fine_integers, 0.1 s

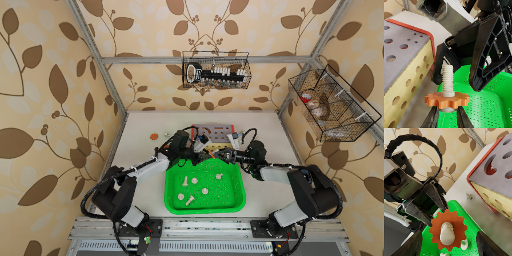R 296 -55 177, 21 98 -7, 62 -18 -76, 68. L 290 -12 171, 17 -88 -44, -95 -27 17, 23. Camera -112 57 875, 63 2 -77, 1 -100 -1
29644,-5455,17744,-16315,-4116,-6971,6757,29011,-1209,17088,18060,-12125,9567,2348

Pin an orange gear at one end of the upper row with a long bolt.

29689,-5761,18283,-16225,-4242,-7145,6796,28706,-1234,16897,18053,-12182,9393,57
